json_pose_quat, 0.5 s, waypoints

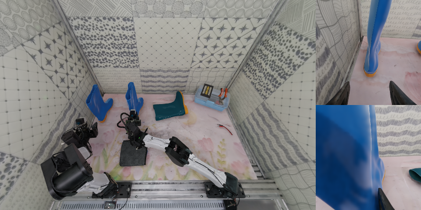R 451 232 93, 100 7 -3, 7 -99 -8, 30. L 338 495 128, 96 10 -27, 10 -99 1, 61. Camera -43 64 801, 63 -1 -77, 0 -100 1
{"right": {"position": [0.451, 0.232, 0.093], "rotation": [0.052, -0.718, 0.004, -0.694], "gripper": 0.030}, "left": {"position": [0.338, 0.495, 0.128], "rotation": [0.028, -0.797, -0.043, -0.602], "gripper": 0.061}}

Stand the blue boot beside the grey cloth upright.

{"right": {"position": [0.448, 0.234, 0.073], "rotation": [0.057, -0.720, 0.003, -0.691], "gripper": 0.000}, "left": {"position": [0.338, 0.494, 0.128], "gripper": 0.062}}
